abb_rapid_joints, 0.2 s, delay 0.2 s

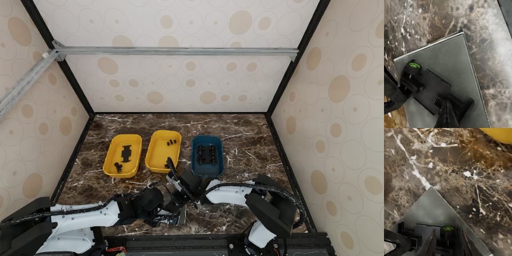R joints 55 93 43 -8 -8 17, 192 12 31, 20 52 -83, 68 -68 -27, 31. L joints -61 74 25 -9 4 50, 128 50 21, 20 -50 -84, -88 28 -38, 0. Camera -116 -44 866, 65 -2 -76, -2 -100 2
T_ROB_R: MoveAbsJ [55.4,92.8,43.3,-7.7,-7.6,16.9], vmax, fine, tool0;
T_ROB_R: g_MoveTo 30.9;
T_ROB_L: MoveAbsJ [-61.4,73.7,25.4,-9.2,3.7,50.3], vmax, fine, tool0;
T_ROB_L: g_MoveTo 0.0;

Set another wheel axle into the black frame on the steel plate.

T_ROB_R: MoveAbsJ [54.8,91.5,45.8,-10.6,-8.2,16.2], vmax, fine, tool0;
T_ROB_R: g_MoveTo 29.6;
T_ROB_L: MoveAbsJ [-61.4,68.0,25.0,-9.9,3.6,50.2], vmax, fine, tool0;
